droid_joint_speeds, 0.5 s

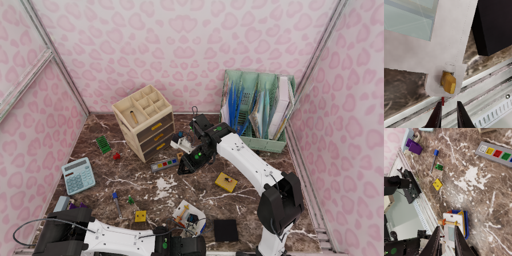R joints 34 103 95 -67 -36 -7, 266 -9 213, -16 61 -78, 66 -52 -54, 22. L joints -87 96 51 -21 -7 -68, 37 -52 40, 14 -38 -92, -32 -89 32, 21. Camera -103 -57 912, 63 2 -77, 1 -100 -1

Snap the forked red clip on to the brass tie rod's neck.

[0.00, 0.00, 0.00, 0.00, 0.00, 0.00, 0.77, 0.00, 0.01, 0.00, 0.01, 0.00, 0.00, 0.78]
